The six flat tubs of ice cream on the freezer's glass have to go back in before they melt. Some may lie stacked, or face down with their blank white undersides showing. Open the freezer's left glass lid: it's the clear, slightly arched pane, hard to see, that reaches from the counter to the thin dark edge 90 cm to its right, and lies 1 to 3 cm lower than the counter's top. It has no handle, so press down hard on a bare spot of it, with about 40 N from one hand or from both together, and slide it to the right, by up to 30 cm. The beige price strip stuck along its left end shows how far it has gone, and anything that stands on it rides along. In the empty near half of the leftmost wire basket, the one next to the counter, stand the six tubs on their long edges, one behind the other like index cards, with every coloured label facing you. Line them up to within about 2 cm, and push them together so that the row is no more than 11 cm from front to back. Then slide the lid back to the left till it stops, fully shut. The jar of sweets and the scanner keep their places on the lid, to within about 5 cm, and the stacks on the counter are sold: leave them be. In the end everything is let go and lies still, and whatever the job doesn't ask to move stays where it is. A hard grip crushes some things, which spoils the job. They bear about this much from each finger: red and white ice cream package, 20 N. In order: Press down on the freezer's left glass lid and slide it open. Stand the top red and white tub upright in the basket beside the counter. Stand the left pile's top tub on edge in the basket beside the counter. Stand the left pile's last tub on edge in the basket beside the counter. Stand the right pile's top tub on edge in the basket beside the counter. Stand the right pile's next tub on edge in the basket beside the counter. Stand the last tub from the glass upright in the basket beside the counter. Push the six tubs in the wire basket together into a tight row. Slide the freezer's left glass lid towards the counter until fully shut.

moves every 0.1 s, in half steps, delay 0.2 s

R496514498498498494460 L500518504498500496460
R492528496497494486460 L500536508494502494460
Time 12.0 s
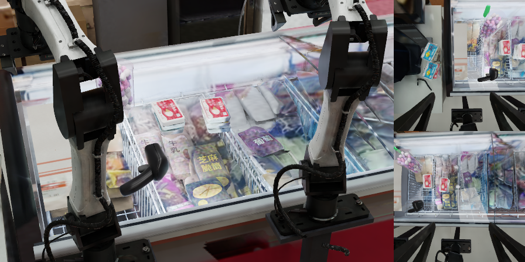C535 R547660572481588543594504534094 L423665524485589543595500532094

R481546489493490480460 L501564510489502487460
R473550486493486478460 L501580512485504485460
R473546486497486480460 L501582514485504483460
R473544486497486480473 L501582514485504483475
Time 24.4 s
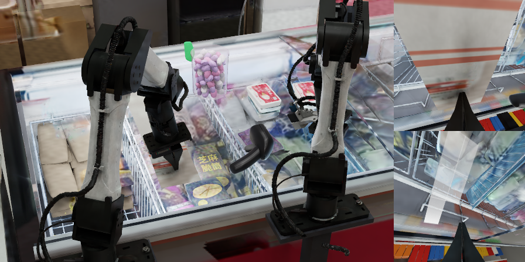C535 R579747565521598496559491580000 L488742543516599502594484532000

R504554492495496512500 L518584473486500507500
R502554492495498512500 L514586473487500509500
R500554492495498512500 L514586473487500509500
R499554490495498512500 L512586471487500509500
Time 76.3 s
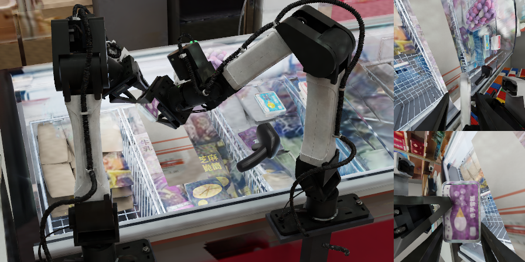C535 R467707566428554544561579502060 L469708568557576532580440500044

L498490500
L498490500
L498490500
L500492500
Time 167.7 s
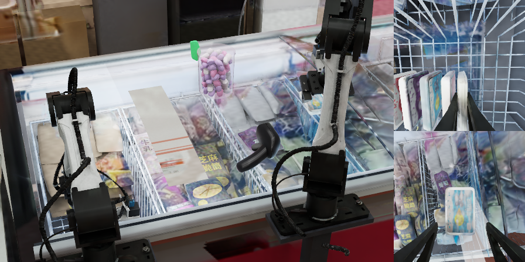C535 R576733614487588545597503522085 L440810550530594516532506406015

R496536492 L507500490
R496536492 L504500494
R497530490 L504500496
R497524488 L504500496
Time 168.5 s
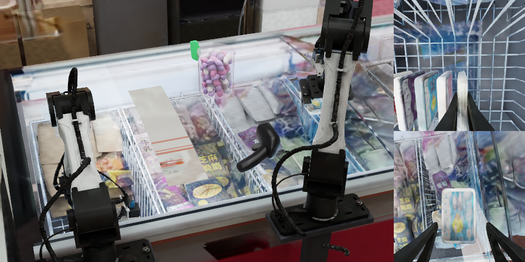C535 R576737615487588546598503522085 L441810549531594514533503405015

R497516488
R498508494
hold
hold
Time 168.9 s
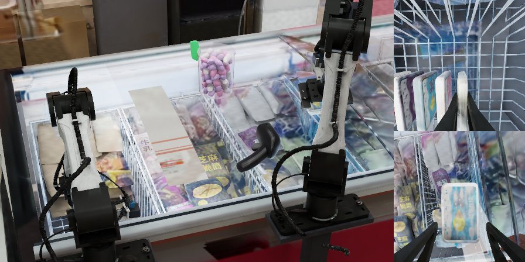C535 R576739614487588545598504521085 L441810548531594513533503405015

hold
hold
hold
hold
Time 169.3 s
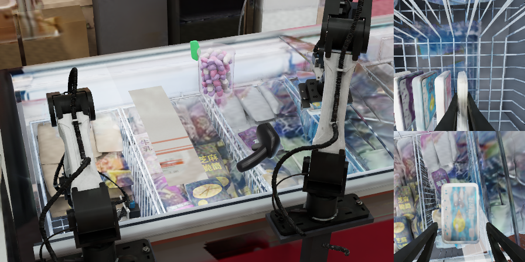C535 R576739614488588545598503521085 L441810548531594513533503405015

R498500500498500502471 L500498502500498500516
R500500500498500502471 L500498502500498500516
R500500500498500500484 L500498502500500500509
hold
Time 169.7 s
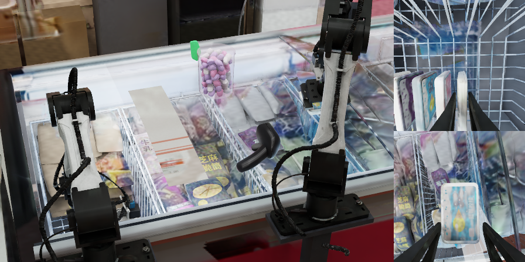C535 R576739614488588545598503521073 L441810548531594513533503405021

L500496508
L497496512504500500500
R500500500498500500507 L495484518
L493472524508498502500
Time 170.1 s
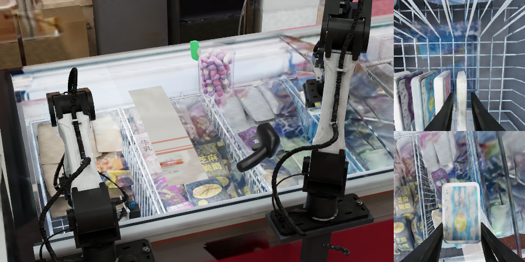C535 R576739614488588545598503521061 L441810547531594513533502405030

R497490490494500502500 L495466522508500502500
R495480482490500503500 L495458524508500502500
R493460478488500503500 L492454532510500503500
R493440478490500503500 L490452532508500502500
R483412483496500506500 L493446522
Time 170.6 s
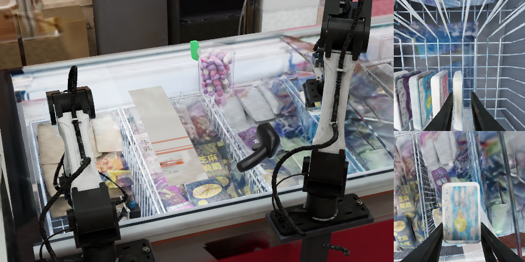C535 R576739613488590543598504521061 L441809546531594512533501405030

R474388491504500506500 L495442514502500500500
R472380502512500507500 L497444510
R452392503517502511500 L497428514
R432414494517502517500 L497412512502500500500
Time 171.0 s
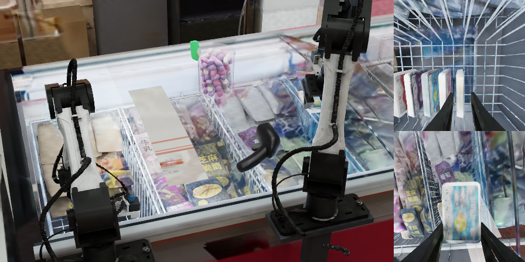C535 R573734609485592536598508520060 L441803547531594513533502405030

R419432485517502521500 L497402514
R411448473513504525500 L495394520
R416456469511506527500 L495394520506500502500
R417454475513506527500 L495396512
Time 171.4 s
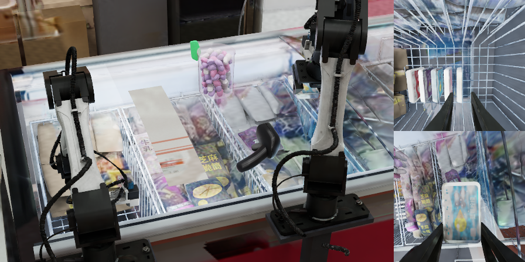C535 R564725608482590540597511520060 L441792547531594512533501405030

R439454489515504523500 L497418510504500500500
R436450490517504521500 L498418508504500500500
R432450490517506523500 L498414506504500500500
R419450483517506525500 L500400506506500500500
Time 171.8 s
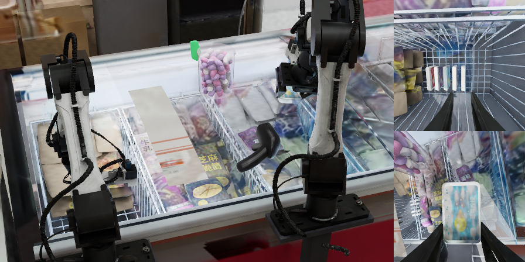C535 R553724602474589538596520517060 L441778549531594515533504406030

R434450492517504523500 L497414512506500500500
R434450492519504523500 L499414514506498500500
R432450492519506525500 L501414510
R419450483519506527500 L501402512504494498500
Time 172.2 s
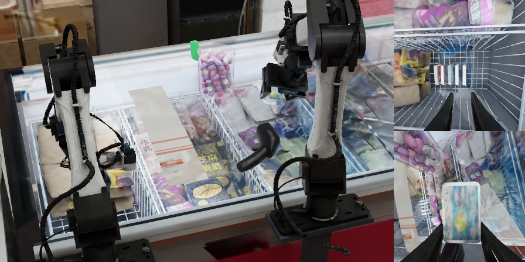C535 R543722598469588537595527516060 L440767550530594516533506406030

R434450492519504523500 L499414518506494498500
R434448494519506525500 L501412526506492496500
R430448494519506527500 L504410528504488494500
R417448485518506529500 L506400530504486492500
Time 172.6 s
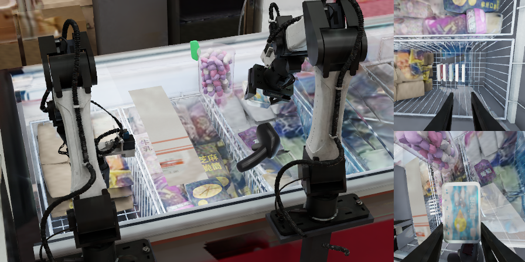C535 R532720594463585539593534513060 L441756549530594516534505406030

R409446483518506531500 L508392536507480490500
R411442485518508531500 L510394539505476488500
R415442487518510531500 L512400535501472486500
R416442489518512533500 L516412533499470484500
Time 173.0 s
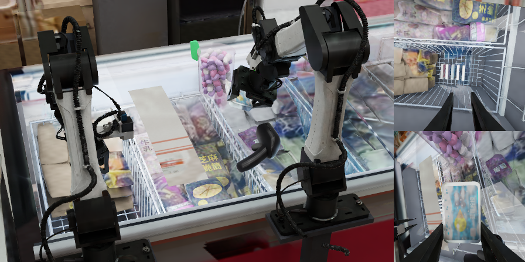C535 R520719589456581539590543512060 L441745552532593518541503409030

R416442489518514533500 L520418531497470482500
R418442489518514533500 L522422533497468482500
R418438489518514533500 L522424533497468482500
R418436491520514535500 L524424533497468482500
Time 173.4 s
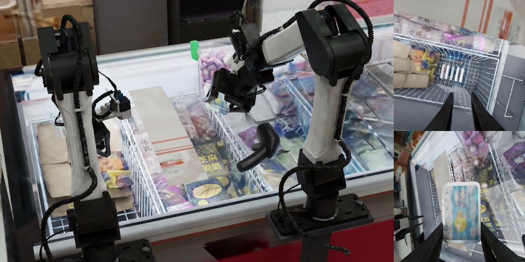C535 R506717583448576539585552510060 L442737554535592519554496416030

R418434491520514537500 L524424531497468482500
R418434491518514537500 L524424533497468482500
R416434489516514539500 L524422531499470482500
R416438489516514539500 L524422531499470480500
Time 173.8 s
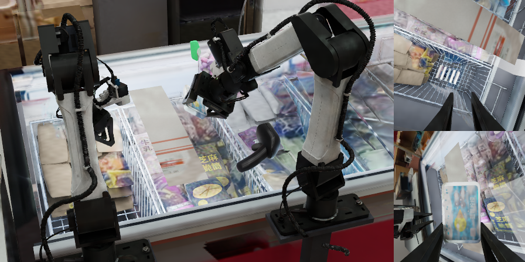C535 R493715577442571540579561508060 L445731556540590519566486426030

R419450483510514537500 L524422531499468480500
R421462480506512532500 L526422531497468480500
R427474478502510530500 L526422531497468482500
R431474480500508528500 L528414534495464480500
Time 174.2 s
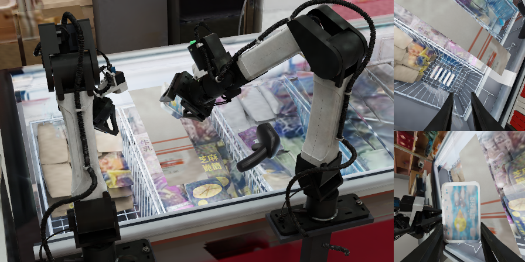C535 R479710571435563542571570506060 L448726558544588520575476439030

R433466484502508528500 L530410534493460476500
R452460497507508524500 L530404536493456474500
R465450512511508523500 L532402536493454474500
R479444525513508521500 L532402534491454473500
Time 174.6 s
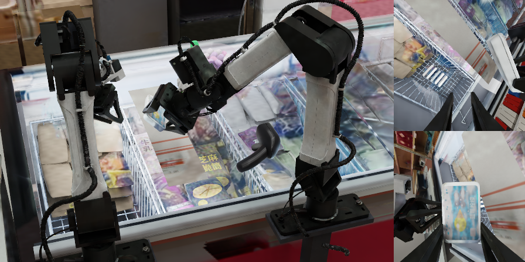C535 R470714564432562539568573501060 L451719560548585521582464456030

R482444527515506521500 L530406534493458476500
R481446525515504519500 L524418529497468480500
R481446525515504519500 L523424527499470482500
R485450523513504517500 L521428525501474486500
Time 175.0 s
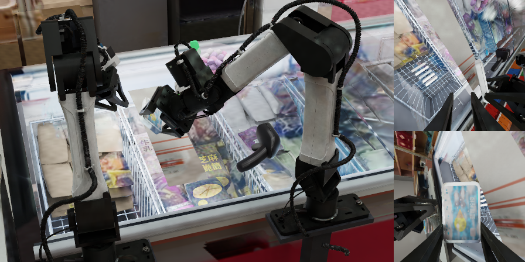C535 R469714563432561540567575499060 L456711563553582524585451479030

R487458517511502515500 L519428525503476488500
R489466511507502510500 L517428525507480490500
R494476506506500506500 L513434525510486493500
R498482504 L513436523510486493500
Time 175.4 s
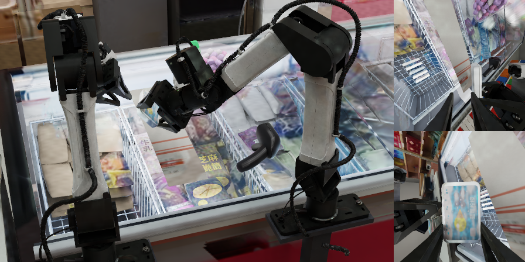C535 R467710565429556543563578502060 L458708564554580525583445495030

R500488500 L515436525510486493500
R502492498 L517432525508486492500
R502494498 L513434525512490495500
L511440523516494497500
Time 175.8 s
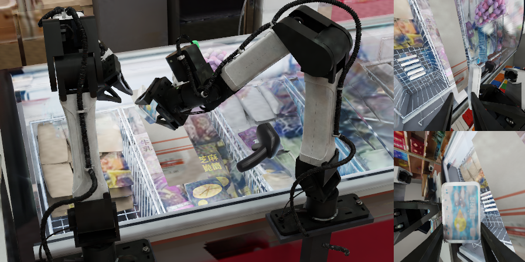C535 R466708566428554544561579503060 L459706564555579526582442504030

L509448519516498499500
R502504498 L507450516518500499500
R502506498 L507452516518502499500
R502506498 L507452516518502501500
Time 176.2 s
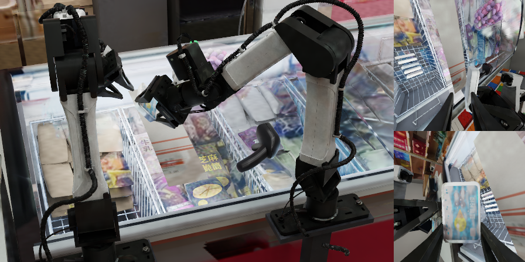C535 R466707566428553544560580503060 L460703565555579527580441509030

R502506498 L507456516518502501500
R502504500 L505468514514502501500
R502504498 L501486510508500500500
R502504498 L497500510
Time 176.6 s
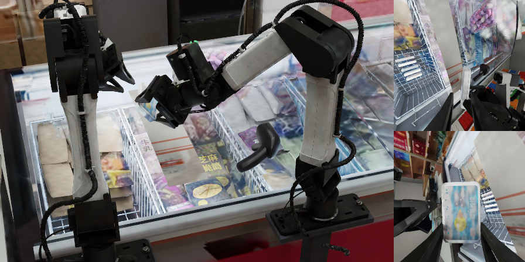C535 R466707566428553544560580503060 L461699566556577530580440507030

R502504498 L498504508
R502504498 L498506506
R502504500 L498506504
R502504498 L498506502
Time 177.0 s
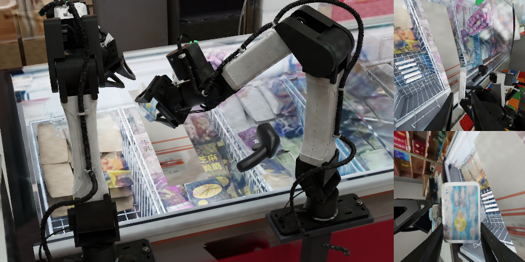C535 R466707566428553544560580503060 L461697567556576533580440504030

R502504498 L498506500
R502504498 L500506500
R502504498 L500506500
R502504500 L500506500
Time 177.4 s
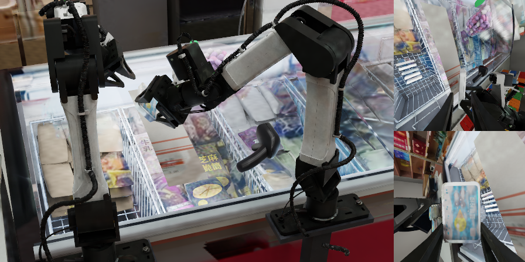C535 R466707566428553544560580504060 L461697567556576533580440504030

R502504500 L500506500
L500506498
L498506500
L500506500
L500506500
L500506498
L498506498
L498506500
L506514498500502500514
L512522499500504500514
L520532499502504500508
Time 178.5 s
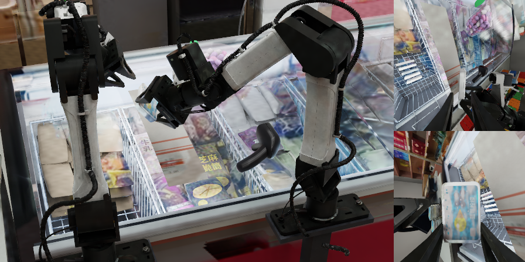C535 R467707566428553544561579503060 L461697567556576534580440504033

L526536497502506500500
L518528497
L514520501
L512516503506502500500
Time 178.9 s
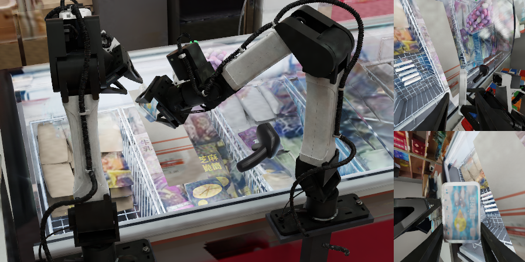C535 R467707566428553544561579503060 L464701567557576532580440502044

L512520499
L512516499
L510510499504502500500
L510508501
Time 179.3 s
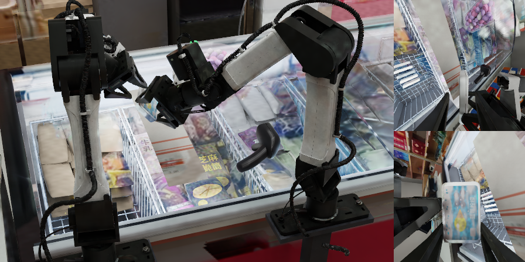C535 R467707566428553544561579503060 L466704567557576532580440500044

L512512499504502500500
L510512497
L506508496
L502502496
